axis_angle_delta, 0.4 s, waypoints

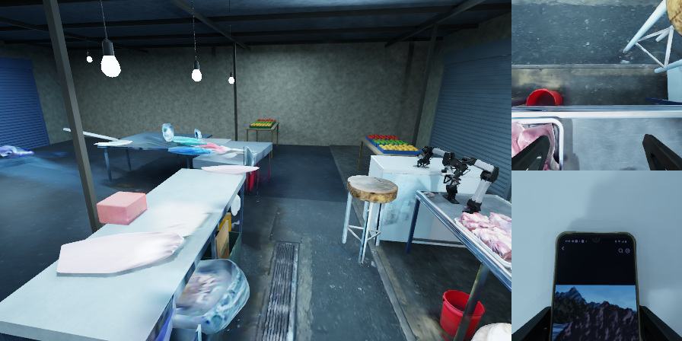R 140 -638 215, 19 -41 -89, -89 -45 1, 76. L 274 226 303, 47 -2 -88, 0 -100 2, 92. Camera 1486 2550 1082, 17 -94 -30, -98 -18 0

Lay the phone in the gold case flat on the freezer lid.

right position: 0.3 -3.1 0.9; rotation: -0.81 -0.52 0.27 7.0; gripper: 3.5
